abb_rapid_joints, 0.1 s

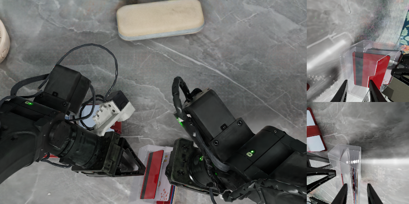R joints 37 99 66 -38 -14 54, 279 -50 68, 10 38 -92, -24 -89 -39, 32. L joints -24 119 74 -38 50 -11, 296 30 37, -25 -72 -64, -18 -62 77, 35. Camera 156 1 752, 34 -2 -94, -6 -100 0
T_ROB_R: MoveAbsJ [37.0,99.0,66.0,-37.6,-13.8,54.0], vmax, fine, tool0;
T_ROB_R: g_MoveTo 32.4;
T_ROB_L: MoveAbsJ [-24.4,119.0,73.8,-37.8,49.7,-10.6], vmax, fine, tool0;
T_ROB_L: g_MoveTo 34.6;

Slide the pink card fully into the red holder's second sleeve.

T_ROB_R: MoveAbsJ [37.3,100.8,66.3,-37.0,-13.9,53.7], vmax, fine, tool0;
T_ROB_R: g_MoveTo 31.9;
T_ROB_L: MoveAbsJ [-24.3,119.1,73.5,-37.4,49.6,-9.9], vmax, fine, tool0;
T_ROB_L: g_MoveTo 34.8;
